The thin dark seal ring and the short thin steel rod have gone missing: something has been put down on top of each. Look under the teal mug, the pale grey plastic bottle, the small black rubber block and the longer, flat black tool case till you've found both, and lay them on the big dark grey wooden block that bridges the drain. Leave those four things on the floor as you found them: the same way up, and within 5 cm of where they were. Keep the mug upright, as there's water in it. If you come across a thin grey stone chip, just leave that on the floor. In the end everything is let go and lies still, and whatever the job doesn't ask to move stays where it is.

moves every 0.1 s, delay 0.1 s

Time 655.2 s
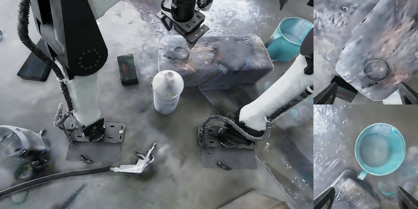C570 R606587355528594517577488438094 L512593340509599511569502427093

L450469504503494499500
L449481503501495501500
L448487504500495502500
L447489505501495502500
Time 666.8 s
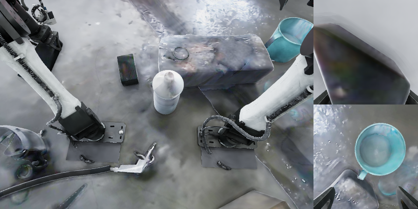C570 R606587355528594517577488438094 L378633362503600499597497478087

L498497501
L498498501
L498498501
L498498501
L498498500
L497498500
L497498500
L498499500
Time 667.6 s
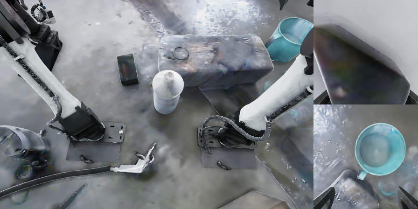C570 R606587355528594517577488438094 L378632362503600500598497478087

L498499500
L498499500
L498499500
hold
hold
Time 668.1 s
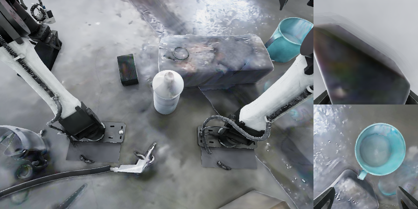C570 R606587355528594517577488438094 L378632363502600500598498478087

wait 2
L502484501
L503468501
L516467504500497500490
L530474505499494499490
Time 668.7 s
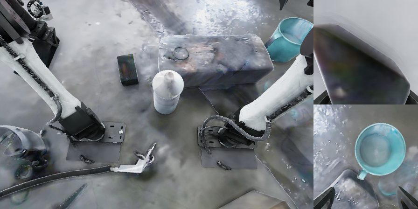C570 R606587355528594517577488438094 L377629363501600500598499478087

L545491506496491497490
L551505508495490496490
L551515508495488496490
L548518505495487497490
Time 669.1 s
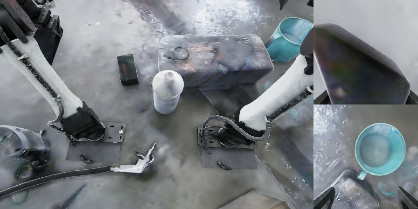C570 R606587355528594517577488438094 L388620368499600502599501483087

L545516506496485498490
L544513509497485499490
L531511508499488500490
L524520505499490500490
